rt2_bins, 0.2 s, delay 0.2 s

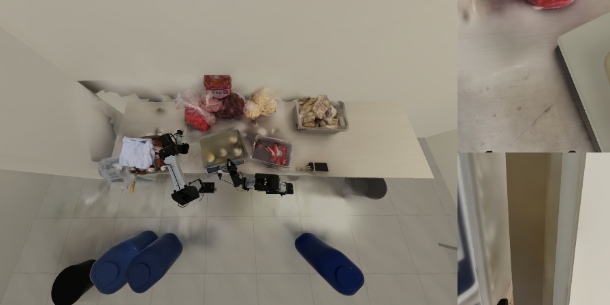R 194 90 130, 93 37 -2, 4 -4 100, 33. L 275 399 230, 48 -6 -87, -11 -99 1, 50. Camera -30 58 1085, 29 3 -96, 1 -100 -3

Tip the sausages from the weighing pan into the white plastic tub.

0 128 128 128 128 128 128 255 128 128 128 128 128 128 119
